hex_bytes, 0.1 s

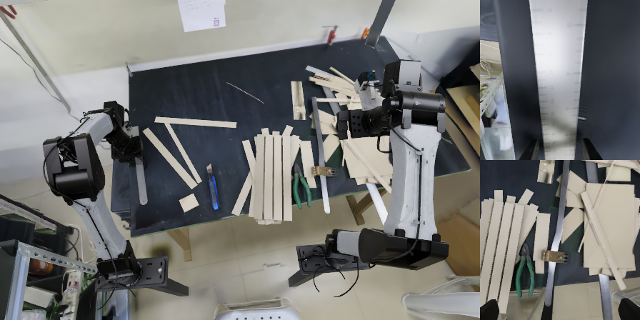R 291 602 420, -4 88 47, 100 -1 10, 95. L -386 896 490, 10 100 0, 96 -9 26, 35. Camera 912, -1 88 47, 100 1 0

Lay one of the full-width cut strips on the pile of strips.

8008008008008008000007E584579E8118217CC911
